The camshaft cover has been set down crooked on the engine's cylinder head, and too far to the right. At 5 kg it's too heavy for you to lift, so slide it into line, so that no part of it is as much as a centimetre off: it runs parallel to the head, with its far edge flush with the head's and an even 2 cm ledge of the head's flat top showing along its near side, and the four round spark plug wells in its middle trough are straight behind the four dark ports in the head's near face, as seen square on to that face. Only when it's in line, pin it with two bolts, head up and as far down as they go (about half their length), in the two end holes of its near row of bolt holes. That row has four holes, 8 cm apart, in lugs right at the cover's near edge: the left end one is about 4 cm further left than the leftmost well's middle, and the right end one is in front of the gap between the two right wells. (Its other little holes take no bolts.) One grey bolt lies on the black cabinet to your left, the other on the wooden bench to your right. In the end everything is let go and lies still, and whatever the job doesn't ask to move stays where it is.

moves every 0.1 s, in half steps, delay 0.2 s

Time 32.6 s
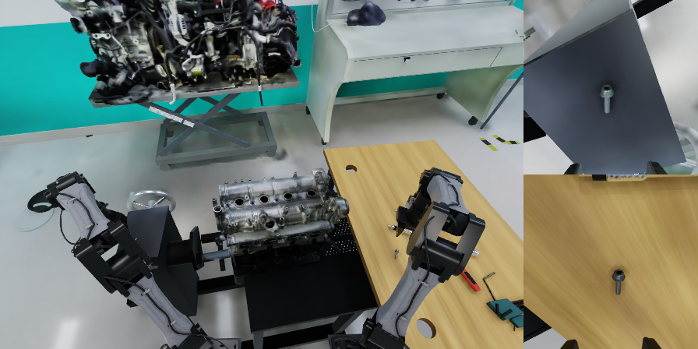C547 R616696356494599488591501459039 L383680354507599512405503531039

R500530496 L502530494
R502556490 L503556488
R501562488 L501560488500502502500
R504566490 L492542496508504510500
R510562500506500498500 L480520507515504515500
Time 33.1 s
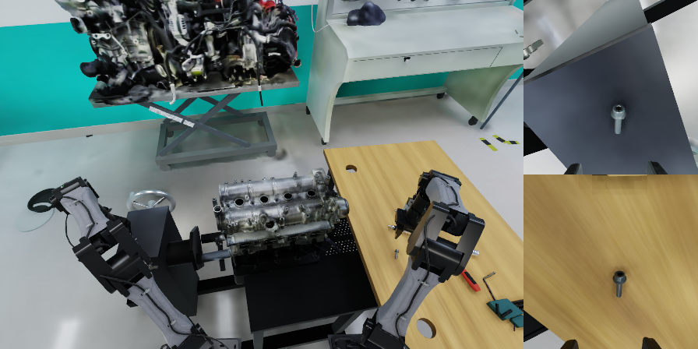C547 R615700355493599486591501459039 L386687352512599507405509530039

R510560502506500498500 L484518505515504515500
R510556504506498498500 L482510509515504515500
R508550504506498498500 L484502511515504515500
R506542504506498498500 L485494513515504515500
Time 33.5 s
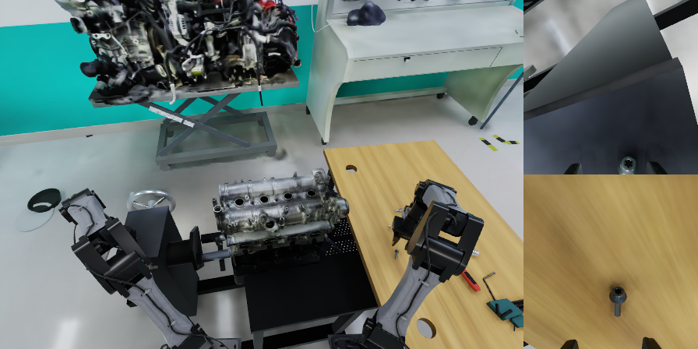C547 R615707353492599485591501458039 L386696350513599506405510530039

R504532504 L486490511513504513500
R504530504 L486496511511504512500
R504532502 L486502509511504512500
R502536498 L488508507508504510500
